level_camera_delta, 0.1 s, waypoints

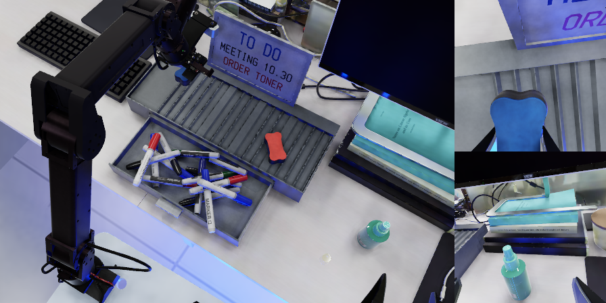R 305 702 79, 30 7 95, 94 17 -31, 88. L -89 745 572, 19 95 24, 78 0 -62, 30. Camera 867, 0 90 43, 100 0 0

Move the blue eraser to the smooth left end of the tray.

R500500500 L462506529499491500487
